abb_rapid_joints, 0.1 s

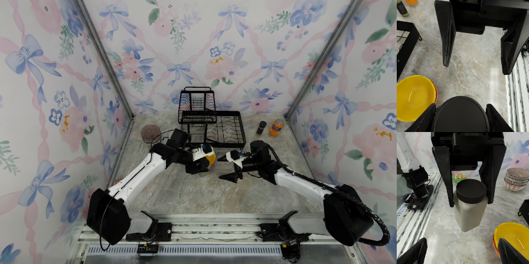R joints 29 77 41 6 -57 -26, 225 -19 197, 0 96 -27, 100 0 -2, 83. L joints -28 77 64 -43 39 41, 237 54 212, 8 -76 -64, -99 -12 3, 53. Camera -119 83 882, 63 0 -78, 0 -100 0
T_ROB_R: MoveAbsJ [28.6,76.9,40.5,6.1,-57.4,-25.7], vmax, fine, tool0;
T_ROB_R: g_MoveTo 83.2;
T_ROB_L: MoveAbsJ [-28.3,77.1,64.0,-42.6,38.9,41.0], vmax, fine, tool0;
T_ROB_L: g_MoveTo 53.3;

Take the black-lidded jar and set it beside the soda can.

T_ROB_R: MoveAbsJ [28.8,76.4,40.7,5.7,-57.0,-25.6], vmax, fine, tool0;
T_ROB_R: g_MoveTo 84.6;
T_ROB_L: MoveAbsJ [-29.6,78.8,68.1,-44.2,44.8,44.9], vmax, fine, tool0;
T_ROB_L: g_MoveTo 12.2;
